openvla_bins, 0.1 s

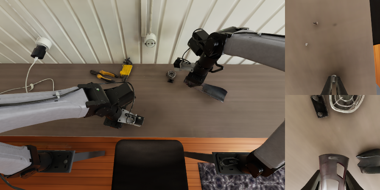R 245 -64 574, 1 43 90, 53 -77 36, 40. L -93 114 532, 16 45 88, -26 88 -40, 8. Camera 551, 0 -41 -91

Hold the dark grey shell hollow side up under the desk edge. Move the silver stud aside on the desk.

128 128 128 128 120 108 0 128 129 130 128 129 128 0
